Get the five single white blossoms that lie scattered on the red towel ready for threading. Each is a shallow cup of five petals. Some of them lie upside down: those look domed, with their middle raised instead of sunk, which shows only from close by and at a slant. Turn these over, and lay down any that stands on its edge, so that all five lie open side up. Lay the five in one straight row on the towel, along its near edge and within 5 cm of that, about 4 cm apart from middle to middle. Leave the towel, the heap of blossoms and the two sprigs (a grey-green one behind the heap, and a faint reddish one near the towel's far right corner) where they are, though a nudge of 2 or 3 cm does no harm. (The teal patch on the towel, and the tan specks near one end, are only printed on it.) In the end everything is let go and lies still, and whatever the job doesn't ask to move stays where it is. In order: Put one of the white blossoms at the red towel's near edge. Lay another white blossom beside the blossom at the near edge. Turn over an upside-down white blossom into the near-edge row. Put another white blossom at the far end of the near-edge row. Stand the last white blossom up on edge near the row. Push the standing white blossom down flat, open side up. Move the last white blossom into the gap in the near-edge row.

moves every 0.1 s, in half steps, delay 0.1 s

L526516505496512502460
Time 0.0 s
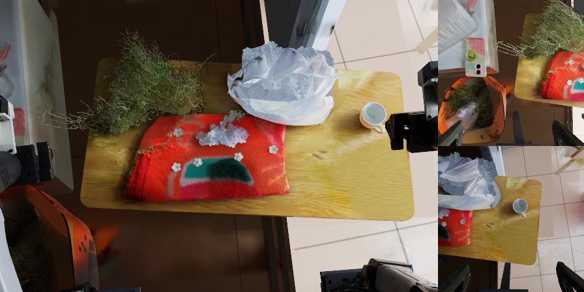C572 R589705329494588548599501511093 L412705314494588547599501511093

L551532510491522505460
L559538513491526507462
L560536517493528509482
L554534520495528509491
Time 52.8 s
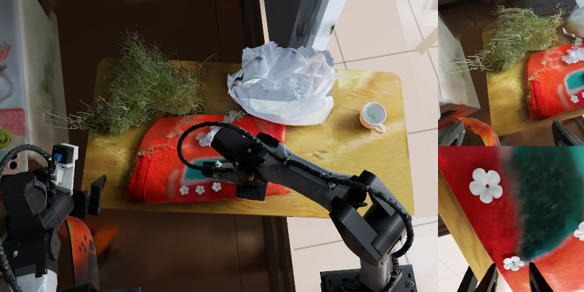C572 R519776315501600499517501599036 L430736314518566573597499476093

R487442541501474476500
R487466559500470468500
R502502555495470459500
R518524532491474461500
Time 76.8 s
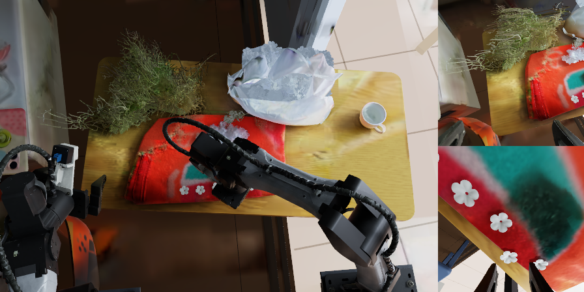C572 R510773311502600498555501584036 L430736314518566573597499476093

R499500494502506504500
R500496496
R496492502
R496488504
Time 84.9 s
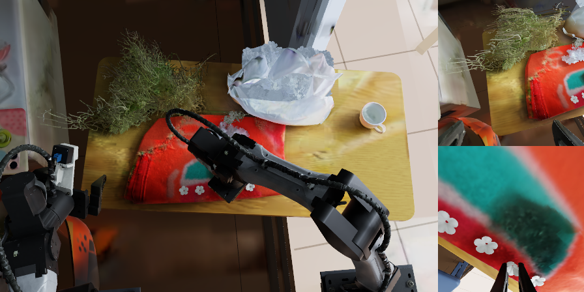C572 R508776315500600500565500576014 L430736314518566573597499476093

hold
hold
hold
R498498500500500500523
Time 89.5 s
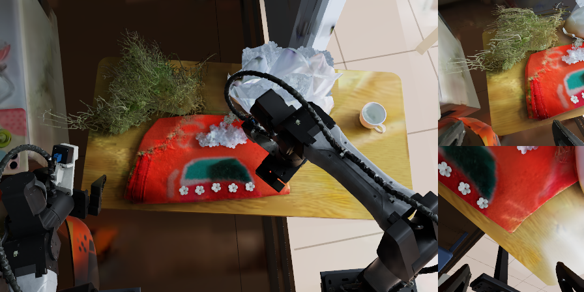C572 R535750320500600499565501576093 L430736314518566573597499476093

hold
hold
hold
hold
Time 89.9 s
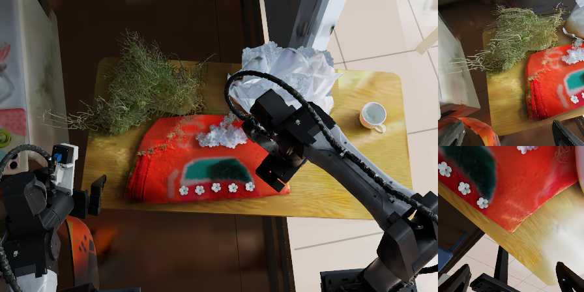C572 R535750320500600499565501576093 L430736314518566573597499476093

done
